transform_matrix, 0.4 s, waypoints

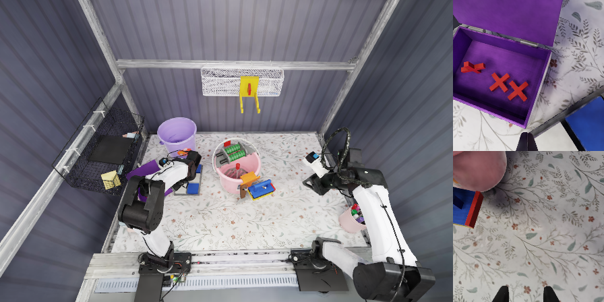R 238 -271 230, 47 34 -81, 56 -83 -3, 28. L 330 321 96, 27 61 -75, 84 -53 -13, 0. Camera -141 71 878, 64 -2 -76, -2 -100 1
right matrix: 0.684 0.558 0.469 0.238 0.441 -0.829 0.343 -0.271 0.580 -0.028 -0.814 0.230; gripper: 0.028
left matrix: 0.477 0.836 0.270 0.330 0.592 -0.533 0.605 0.321 0.650 -0.129 -0.749 0.096; gripper: 0.000

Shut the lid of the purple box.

right matrix: 0.684 0.560 0.468 0.239 0.443 -0.828 0.345 -0.271 0.580 -0.029 -0.814 0.231
left matrix: 0.694 0.695 0.186 0.369 0.487 -0.645 0.590 0.311 0.530 -0.319 -0.786 0.131
